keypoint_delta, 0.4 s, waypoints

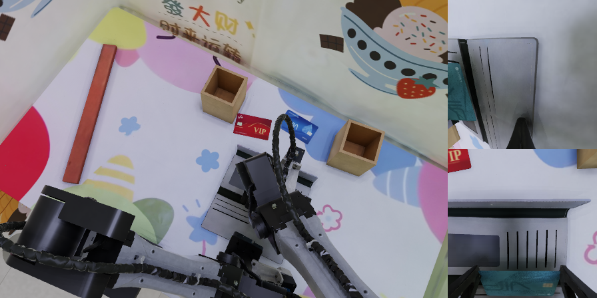R 113 762 147, 18 92 34, 91 -3 -41, 85. L 51 795 44, 28 85 43, -36 52 -78, 0. Camera 811, 0 95 31, 100 0 0

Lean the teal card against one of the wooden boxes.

R365507557557406597534411600 L456479413512481530509477527
